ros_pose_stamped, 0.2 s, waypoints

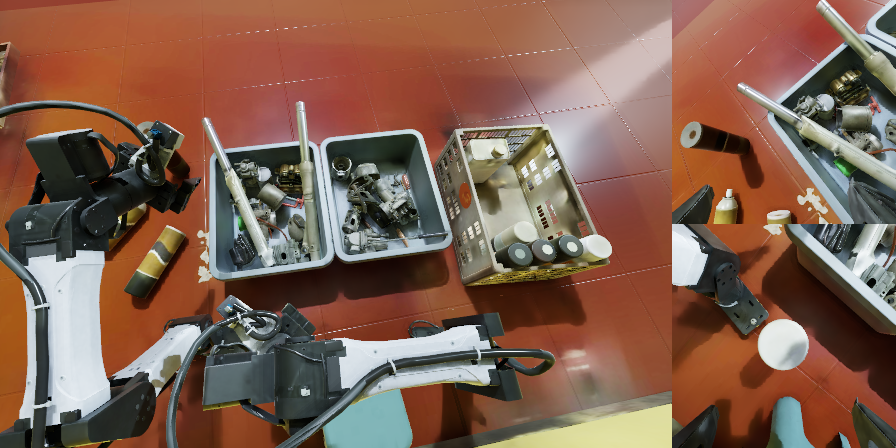R 6 115 244, 25 34 -91, 77 -64 -3, 87. L 311 312 327, 75 -16 -64, -45 -83 -32, 88. Camera 6 4 818, 37 -2 -93, 1 -100 2
right_pose: {position: {x: 0.0057, y: 0.1149, z: 0.2440}, orientation: {x: -0.886, y: -0.412, z: -0.187, w: 0.102}}
right_gripper: {position: 0.0871}
left_pose: {position: {x: 0.3114, y: 0.3116, z: 0.3268}, orientation: {x: -0.860, y: 0.288, z: -0.419, w: 0.047}}
left_gripper: {position: 0.0876}

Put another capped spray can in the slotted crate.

right_pose: {position: {x: 0.0089, y: 0.1246, z: 0.2252}, orientation: {x: -0.886, y: -0.412, z: -0.195, w: 0.089}}
right_gripper: {position: 0.0882}
left_pose: {position: {x: 0.3113, y: 0.3115, z: 0.3267}, orientation: {x: -0.860, y: 0.288, z: -0.418, w: 0.047}}
left_gripper: {position: 0.0883}
